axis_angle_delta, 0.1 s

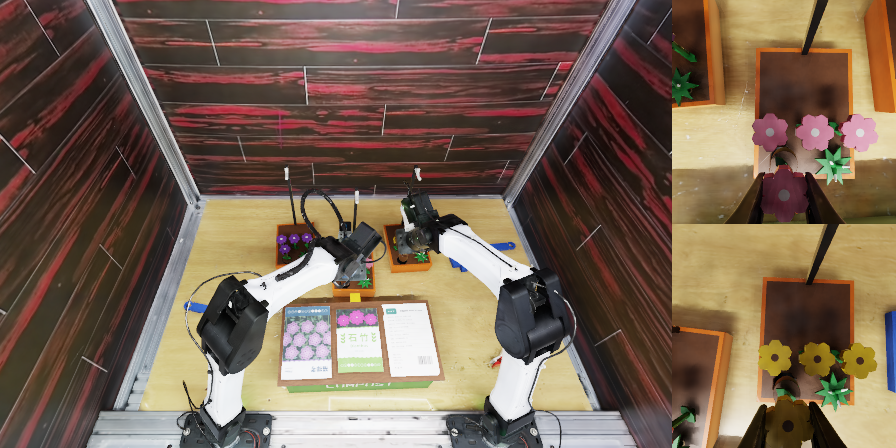R 446 -146 133, 49 7 -87, 14 -99 0, 31. L 367 31 126, 49 -2 -87, -1 -100 2, 30. Camera -116 53 914, 63 0 -78, 0 -100 0

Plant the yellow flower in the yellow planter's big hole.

right position: 0.0 0.0 -0.1; rotation: -0.18 0.87 0.46 0.2; gripper: 1.6
left position: -0.2 0.2 -1.7; rotation: 0.56 0.83 -0.07 0.7; gripper: 1.6
